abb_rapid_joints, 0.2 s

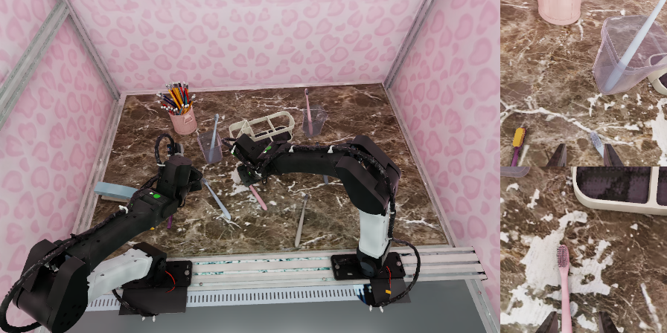R joints 52 110 73 -29 13 23, 300 21 48, 41 19 -89, 43 -90 1, 31. L joints -29 57 24 -7 -20 -28, 284 212 104, 79 -5 -62, 6 -98 16, 28. Camera -176 21 847, 53 0 -85, -4 -100 -2
T_ROB_R: MoveAbsJ [51.6,109.6,73.3,-29.3,13.1,23.4], vmax, fine, tool0;
T_ROB_R: g_MoveTo 30.6;
T_ROB_L: MoveAbsJ [-28.6,57.3,24.2,-7.2,-19.5,-27.7], vmax, fine, tool0;
T_ROB_L: g_MoveTo 27.8;

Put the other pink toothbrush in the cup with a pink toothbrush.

T_ROB_R: MoveAbsJ [52.0,111.5,76.0,-31.9,11.9,23.9], vmax, fine, tool0;
T_ROB_R: g_MoveTo 31.5;
T_ROB_L: MoveAbsJ [-29.4,57.3,26.0,-10.1,-21.5,-29.7], vmax, fine, tool0;
T_ROB_L: g_MoveTo 28.8;
